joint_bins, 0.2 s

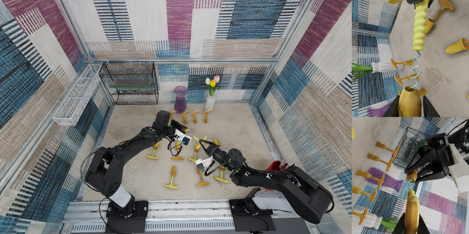R joints 36 74 12 61 -8 -115, 275 -74 192, 72 70 -2, -28 31 91, 12. L joints -30 92 63 -7 27 94, 353 10 190, 38 -76 -53, -47 34 -81, 28. Camera -113 60 883, 63 0 -78, -1 -100 -1

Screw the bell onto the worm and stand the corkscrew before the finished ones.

128 128 128 128 128 128 0 126 128 128 128 128 128 0
